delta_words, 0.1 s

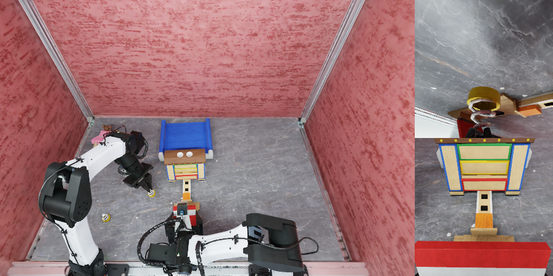R -77 789 298, -5 41 91, 100 0 5, 78. L -224 803 406, 35 90 -27, 56 3 83, 8. Camera 893, 0 77 64, 100 0 0

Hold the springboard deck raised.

R close 3 L right 1 up 2 near 30 tipaway 2 cw 11 tipleft 1 close 3
